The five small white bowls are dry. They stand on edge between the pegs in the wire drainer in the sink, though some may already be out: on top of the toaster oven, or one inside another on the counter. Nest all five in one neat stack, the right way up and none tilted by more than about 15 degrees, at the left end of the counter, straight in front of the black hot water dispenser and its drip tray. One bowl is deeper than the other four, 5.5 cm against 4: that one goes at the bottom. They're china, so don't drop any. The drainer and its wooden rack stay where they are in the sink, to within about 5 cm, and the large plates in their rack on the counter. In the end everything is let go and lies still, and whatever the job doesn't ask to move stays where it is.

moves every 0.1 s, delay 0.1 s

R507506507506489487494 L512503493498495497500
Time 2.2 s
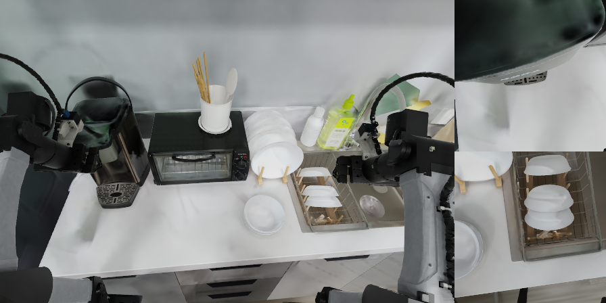C547 R592623342503586551600500495093 L413625347499589547600502499093

R514512515513478475494 L523506486496489494500
R516521513515471467491 L543509476495485490500
R516520512517468464493 L554509467494480488500
R516519511518468463490 L564510466495479486500
R515520511517467463493 L566513470494478485500
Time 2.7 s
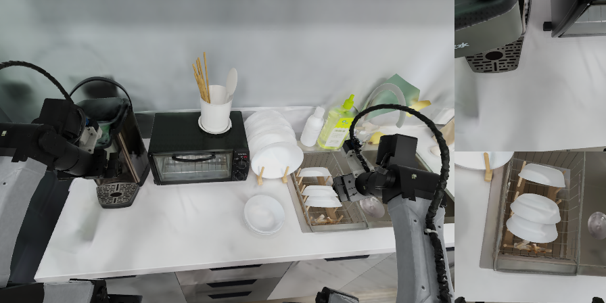C547 R594635342508579560595475520080 L430627342504590543600494505093

R514521512517467463490 L569519478493478483492
R512520512517466464493 L571522486493479482492
R509520512517465464490 L575525495493480482486
R507518512517464464493 L579528502493482482490
R505518512518463463490 L580530506493483482486
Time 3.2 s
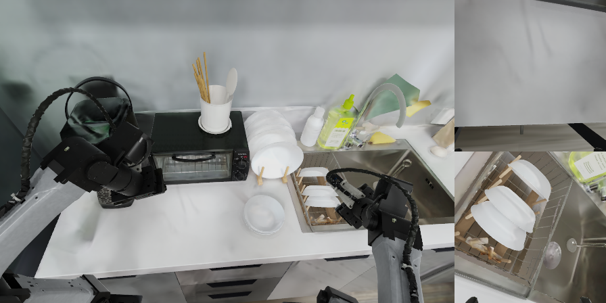C547 R600652341513566574565438544064 L461636333516592535596477518079

R504517511518463462494 L581531507493484481490
R504518510518463462491 L581530506493485481486
R503517509519463461493 L583530504492486481490
R504518509516469466491 L583530503491486481486
R504520508514474472495 L582531502490487482490
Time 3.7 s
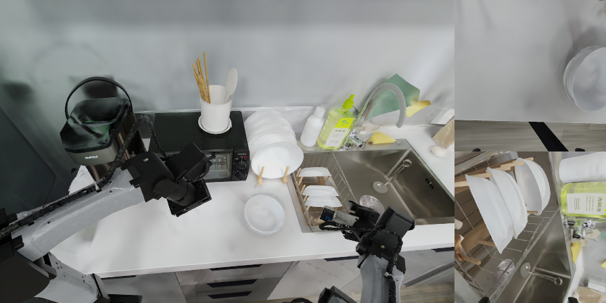C547 R605667341506551586518415549050 L493650334528592528587463533057

R503517509510483482500 L572527501492489484489
R502515508507490489500 L563522501493491486493
R500511509506495494500 L545513502496494490495
R499512508505497497500 L532509504498497493500
R496512504502498500500 L519510504499499496500
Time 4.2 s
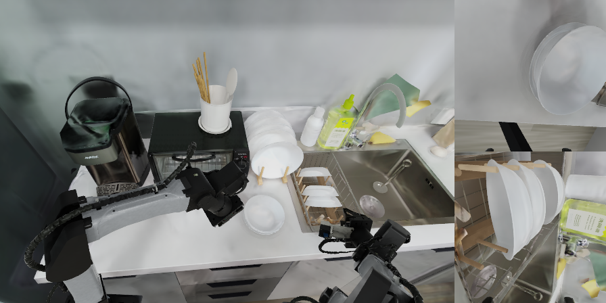C547 R607679342501546589499411546046 L515664334536590523578457545043

R494508501500498502500 L513513503499500499500
R494502501500498502500 L509510501
R494502500500498502500 L506508499
R494502500500498502500 L504504498
R494502500500498503500 L503502498
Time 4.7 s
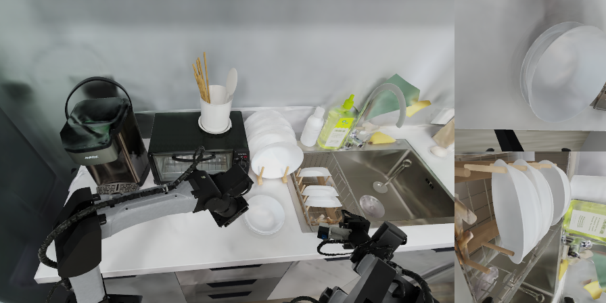C547 R607682342500546589498411546046 L519667335538590523577456546043

R494502500500498503500 L502502498
R494502500500498503500 L502502498
R494502500500498502500 L502502498
R495502500 L501501498
R496502500
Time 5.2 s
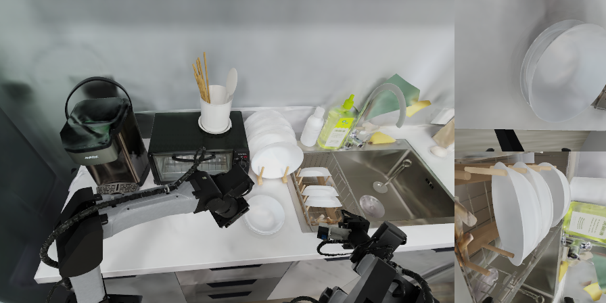C547 R607682343499546589498411546046 L519668335538590523577456546043

R498501500 L500498500
hold
hold
hold
hold
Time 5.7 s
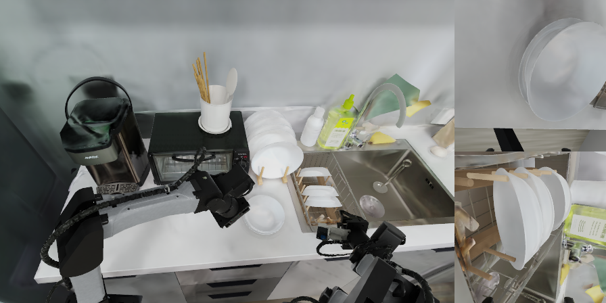C547 R606682343498546589499411546046 L520668335538590522577456546043

hold
R505494514507501497500 L504511502498500503500
R510488528514501495500 L509521503497500506500
R510495535515501496500 L515532505496500508500
R512499536514502496500 L515538505495500509500
R510501531510503496500 L513532505497499506500
R510503526506504497500 L512524506499499503500
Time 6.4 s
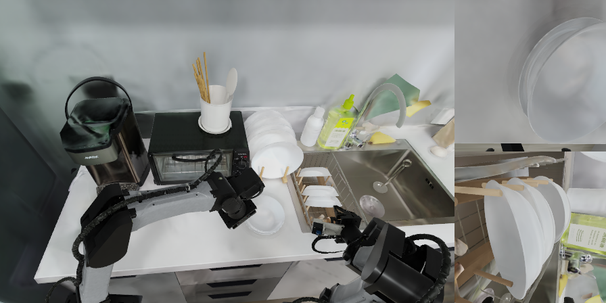C547 R604688351493541591501409541046 L525678337531593518580464548043

R512498525505504496500 L510519505
R513498525504505496500 L512517507
R512500524502504497500 L511519507
R510501523502504497500 L510521507
R510500517501504497487 L506515505
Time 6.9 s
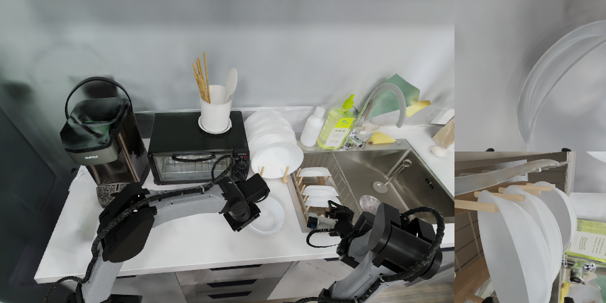C547 R604692359493539592501408539046 L528686338529594516581467548042

R508500510501503498487 L502509502501500500500
R509497506501503498477 L500505501500500500460
R509496505501503498483 L498506500500500501460
R509491509504503498487 L498506500500500501480
R509489510506504498495 L499506500
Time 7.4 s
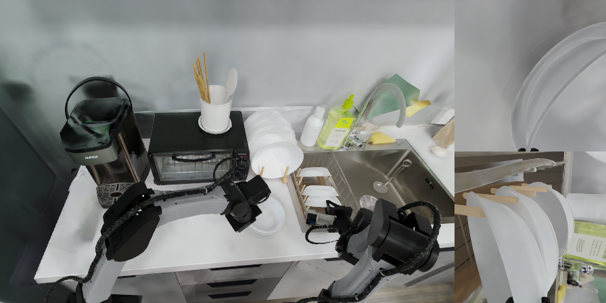C547 R604692362493538592500407538017 L529688339530594517581466548004

R509485512509504498494 L498506500
R509482513512503498495 L497506499
R509481511513503498494 L493495498499500503496
R508480510513503498500 L490483496498500505496
R507482508511502499490 L489468496498500505496
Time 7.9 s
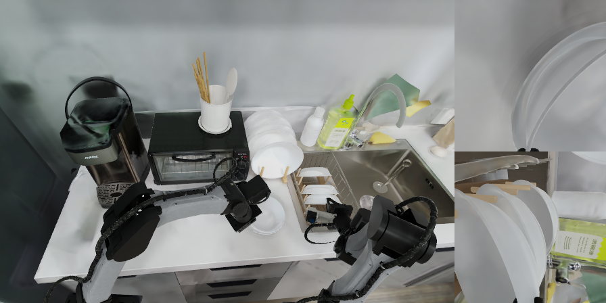C547 R604689364494529595501404529009 L529688339529594516581467549004

R506485507509502499492 L491455498499500502496
R505491504506502499494 L481454501502501497496
R505496503503502499495 L468457502505502493496
R505496503502502499495 L446463499505503492496
R505496503502502499495 L434467501506503492496
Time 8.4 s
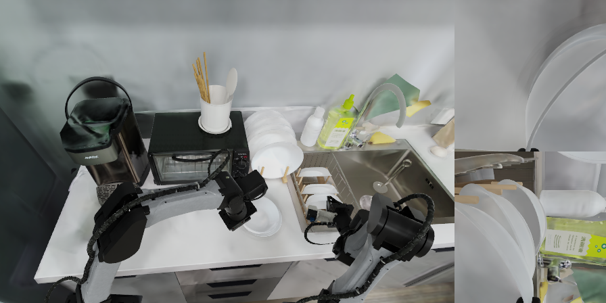C547 R604687365494524597502403524005 L520681336524596513583473549004

R505496503502502499495 L428474501506503493496
R505495503502502499495 L430479499505504493496
R505496503502502499495 L432482497505506493496
R505496503502502499495 L433484496505507493496
R505496503502502499495 L433488495506508493496
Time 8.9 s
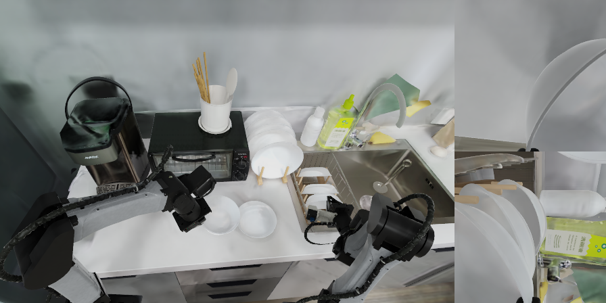C547 R604687365494524597502403524005 L486677333523597512582474550004

R504496502502502498495 L433491493505509494496
R504496502502502498495 L432494490505510494496
R504496502 L433496488504512495496
R503496502 L433497487504513495496
R503496502 L435498487505514495496
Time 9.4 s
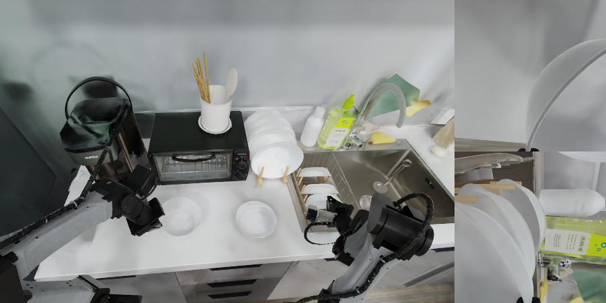C547 R605687365494523597503403523005 L454678330526596513581471550005

R503496502 L435500488505515495496
R503496502 L436500487506516496496
R503496502 L437501489506516496496
R503496501 L437502489506515497496
R501497501 L440503492505513496496
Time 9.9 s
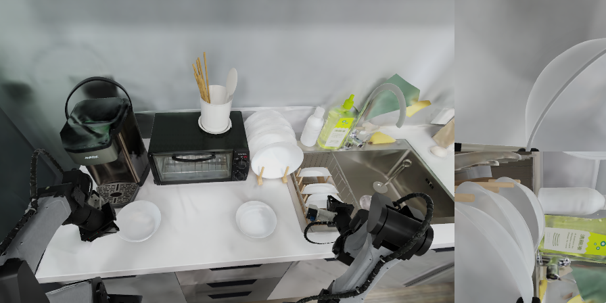C547 R605687366495523597502403523005 L422680326527595513581470550005

R500498500 L441499496507510497496
R500498500 L454494502507506497496
L465493504506501497496
L485492503505501497496
L498492502504502496496
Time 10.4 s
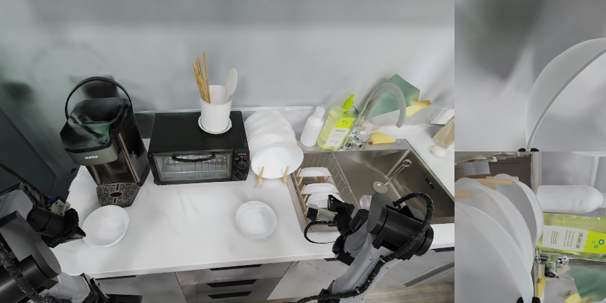C547 R606687366496522597501403522005 L398683324528595514580469551005

L505492501504502496496
L506492502504502496496
L506491502504501496496
L506491502503501496496
L506492502503500497496
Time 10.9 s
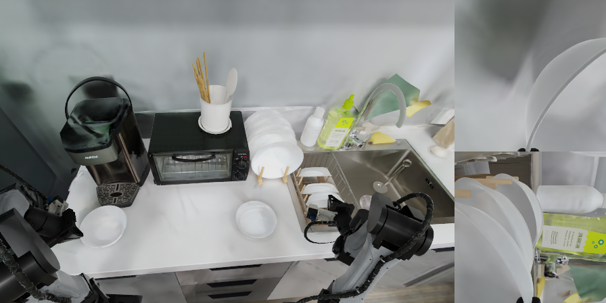C547 R606687366496522597501403522005 L397683324529595514581468549005

L505494502503500497496
L504496501
L502497501
L501498500
hold
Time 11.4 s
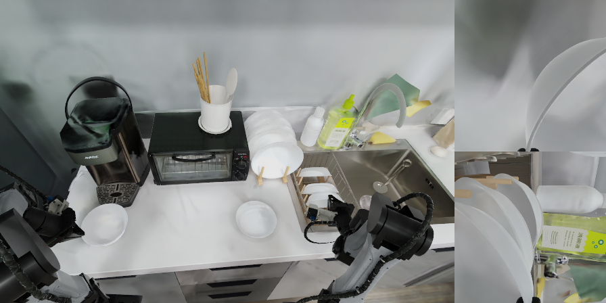C547 R606687366496522597501403522005 L398681324532593516580464548005

hold
hold
hold
hold
R497499494495499503495 L498508502500500501496
R495498488490498505495 L496516504501500502496
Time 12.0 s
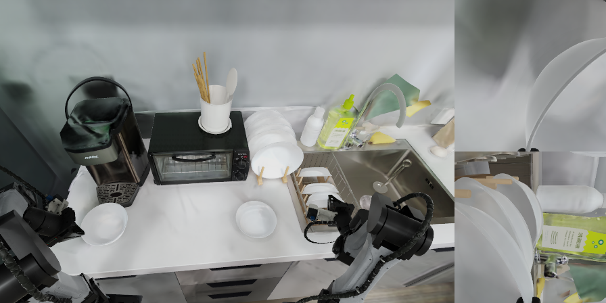C547 R606686366496523597501403523005 L398681324532593517580464548005

R493495482482499507495 L497519503
R491499477475499508495 L499521500
R488503473461500510495 L499519500
R487508470449500511495 L499519500499500500496
R489502474446503515495 L500515500498500499496
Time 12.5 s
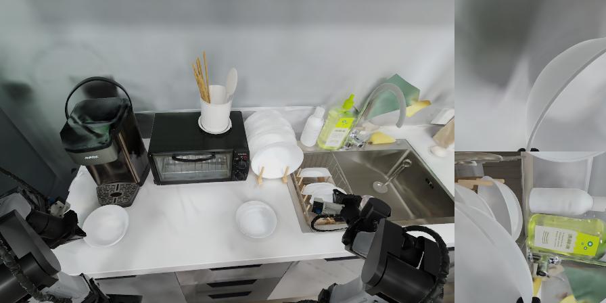C547 R605673364495533594501406533005 L398685325530593519581465547005

R489493476445505518495 L501512498
R486489478446508526495 L501509498498500499514
R485487478448511531495 L501508498498500499514
R484496475448514537495 L501508497497500499511
R481514471446516541495 L501508495496500500500
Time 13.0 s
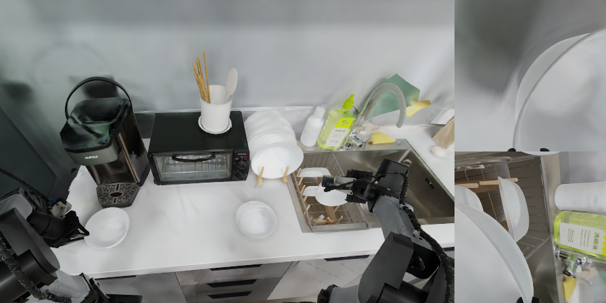C547 R607658368492564576515425565005 L399686325532593520580463547017

R475528464444517542495 L500498489494501499500
R471527461446518541495 L499487484493502498500
R462519463449520537495 L496475484493501498500
R455513466452522534495 L493467486494501499500
R437514467457524528495 L501459490494499499500
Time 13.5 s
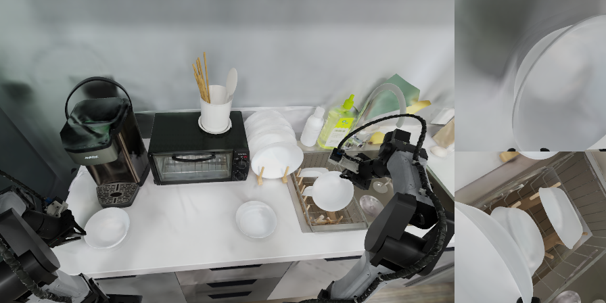C547 R606659369473586543550474582005 L398681324534592518579461548017

R425517467461526522495 L509453492494498498500
R414520462464525518495 L532457495495496497505
R411520458465525514495 L553464496496493496505
R412514455467525511495 L571473494496492495507
R415509457469525509495 L574477493496489494500
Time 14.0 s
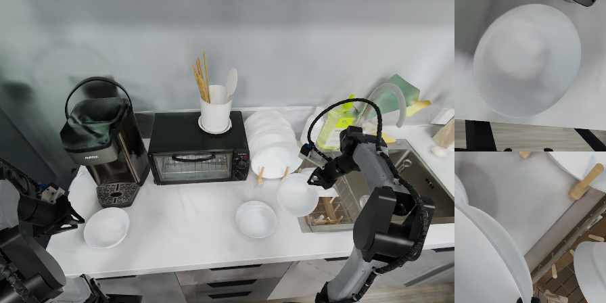C547 R576665365462590519569514571005 L406663325534592520579460547022

R416511457469525508495 L572481494495487494506
R418513457468524508495 L568483497495485495500
R419514457467524508495 L567483501497484495507
R419513458467523508495 L565482507499483497505
R423513460468521507495 L563480512501483498507
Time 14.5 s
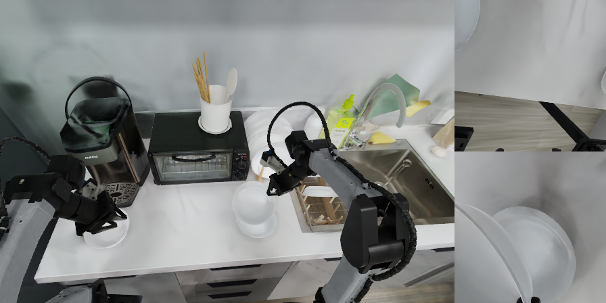C547 R541668354457590504579535550005 L440653321541589519576455546032

R428515461469518506495 L564476517504483499500
R446517465472514504495 L561475519507485498506
R461515470477510502495 L559476519508488498500
R481510477483505500495 L545487520507490499500
R494508481487501499495 L534494521508493499500
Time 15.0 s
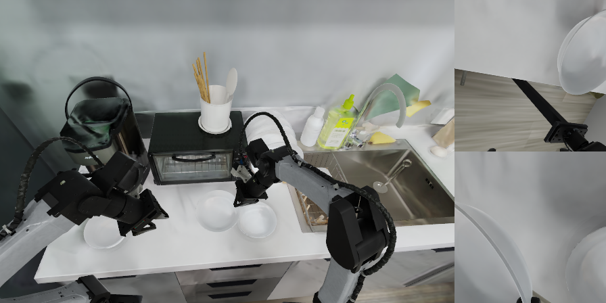C547 R516672346451587493582549531005 L468645318544588518576453545040

R501506483489500499495 L520505519507495501500
R501505483489500499495 L514512517506496502500
R501504483490500499495 L508511516505496502500
R501504483490500499495 L504510514504496502500
R501504483490499499495 L502505514505496502500
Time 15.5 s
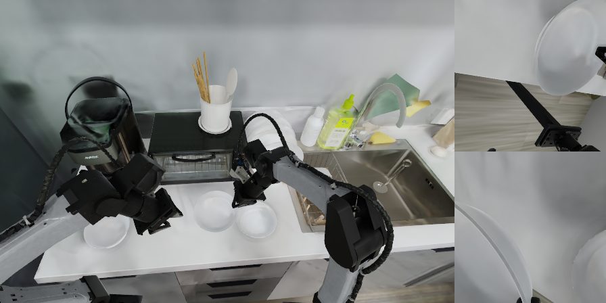C547 R516672345451587492582549529005 L475646320545587519575452545041

R502505484490499499495 L502504513505496502500
R502504486491499499495 L502505513505496502500
R502502489494500499495 L501505513505496502500
R501499493497500499495 L501504511504497502500
R500498497 L501502507503498502500
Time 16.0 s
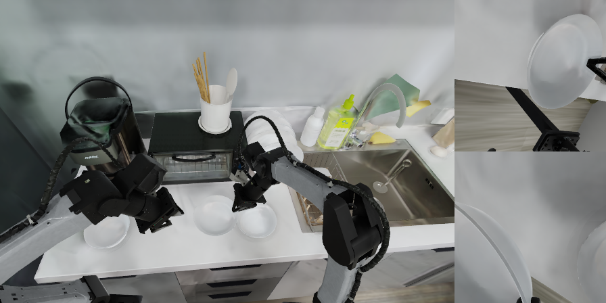C547 R516674342452586485582551525005 L475647322544587522575451545041

L500500504
R500498501
R500498502
R500499502
hold
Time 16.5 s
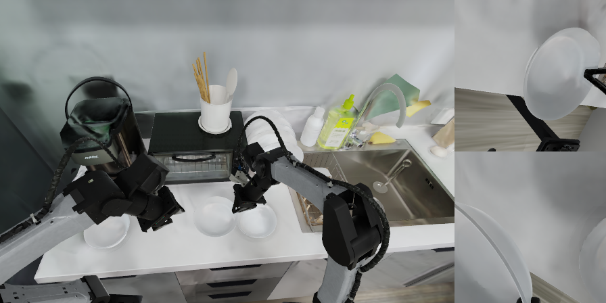C547 R516674341452586484583551525005 L475648323542587525575451545041

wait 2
L510509504501499497500
L520518509502499494500
L526531510501499494500
L529535511501499494500
L527532510501500495500
L523528509501500496500
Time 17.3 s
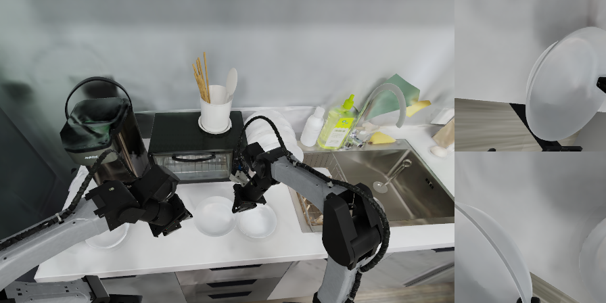C547 R516674341452586484583551525005 L481659325543587524574451546041

L520522509502500497500
L518520508502500497500
L516519508
L514519508501500499500
L509514505
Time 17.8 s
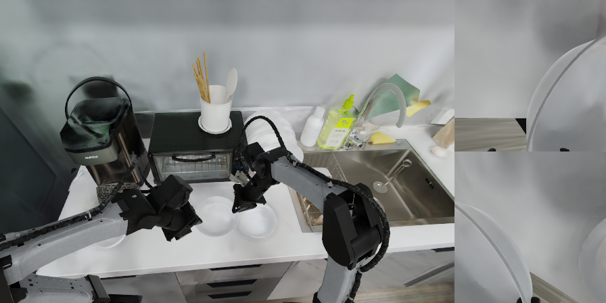C547 R516674341452586484583551525005 L486670327544587523574450546041

L504508501500500501500
L501503499500500500460
L500502499500500500460
L500502499500500500482
L500502499
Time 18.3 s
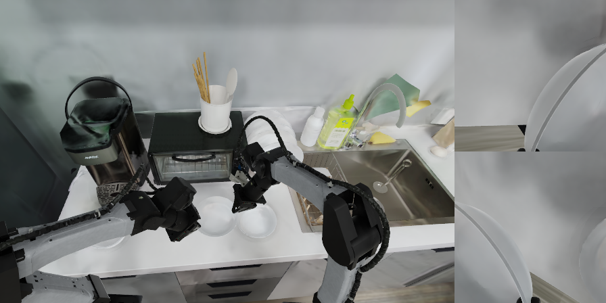C547 R516674341452586484583551525005 L488673328544587523574450546005

L500502499499500501495
L500502499499500501496
L500502499
L500502499
R501499500500500500529
R501499500500500500529
R501500498499500500520
R503502496 L502495502
R514491495498498497500 L504493502503501497495
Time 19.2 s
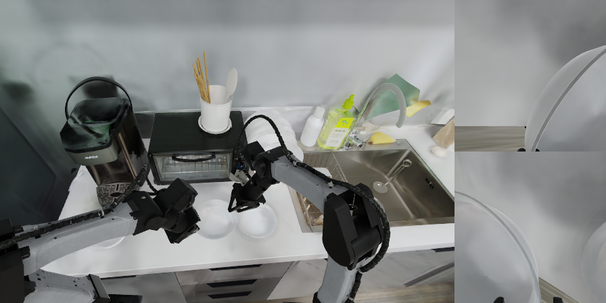C547 R515673342451586484582551525033 L487675326541589521575454548005

R524480493498496495500 L504493502503501497495
R546474500507489489500 L489494500502503497495
R564475504516482482500 L473495498502505498495
R580483509526475474505 L450496494501508499496
R588490513533471468505 L435498491500510500495
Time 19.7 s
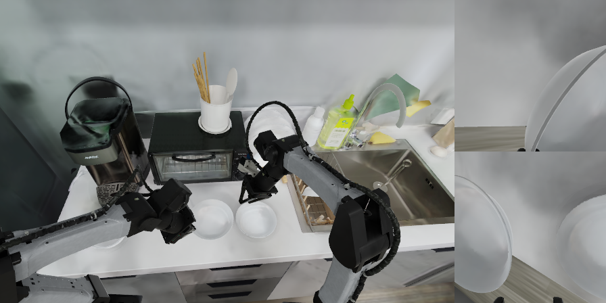C547 R526662345457590491582543537034 L482674327542588522575453546005

R591493515535469466505 L428500487499512500495
R591496516536469465500 L428501484499514499495
R589496520536469464505 L431501483499516499495
R586494524537468464500 L433500483500517498495
R581494527539468464500 L435500484501518497495
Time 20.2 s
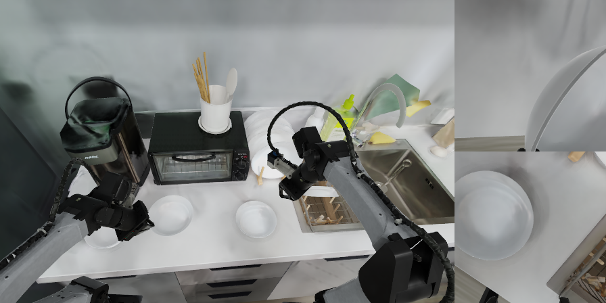C547 R558655350484595527571491570042 L449673328541588525575452547005

R576496529541468464500 L437497486502517496495
R569502527542468462500 L437494491503516496495
R563504528544468462500 L437491495505515496495
R556510524545467461500 L440491497504512495495
R551511521547467460500 L443492497503509494495
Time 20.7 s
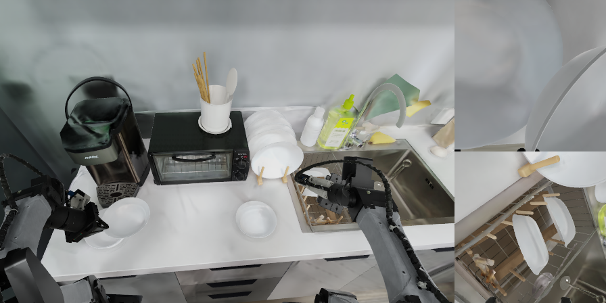C547 R587658353501573568535436569043 L415675327538589524576455546005

R543516516540472465500 L458492498502506493495
R536517512534477470500 L469492498501503493495
R524518511522486480500 L490493497500502493495
R515525507512493489500 L503493496499501492495
R505527506504497496500 L511494494498500491495
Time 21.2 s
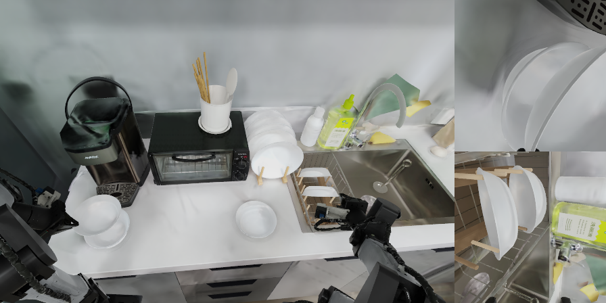C547 R605673353500547589501412547043 L395675329538589526578455544005

R502533502499500500500 L511494494498500491495
R501526499 L511494495498500491495
R500518497 L511494495498500492495
R501510497 L511495496499500492495
R500510497 L510495497499499493495
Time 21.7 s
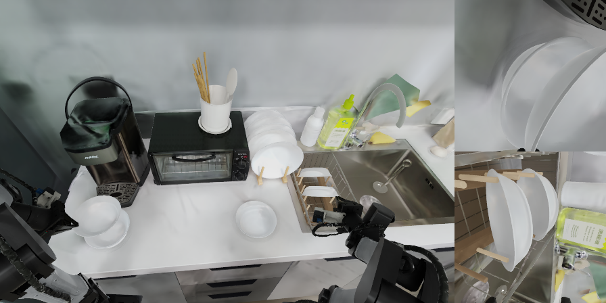C547 R606679355498545589500411545043 L395674328540588524577453544005

R500512496 L507496499500499495495
R499513495497501501500 L505497500500499497495
R500512496497501501500 L502499501
R501507497
R501504499
